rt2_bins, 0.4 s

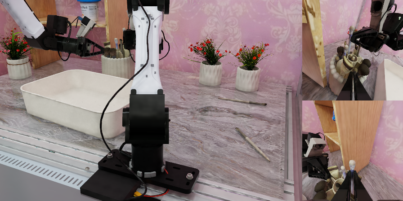R 521 22 181, 54 84 -6, 84 -54 -1, 7. L 468 96 132, 42 -89 -16, -84 -45 30, 4. Camera -438 -509 378, 84 38 -39, 41 -91 0

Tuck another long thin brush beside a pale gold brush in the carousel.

0 128 128 128 128 128 128 255 128 128 128 128 128 128 242
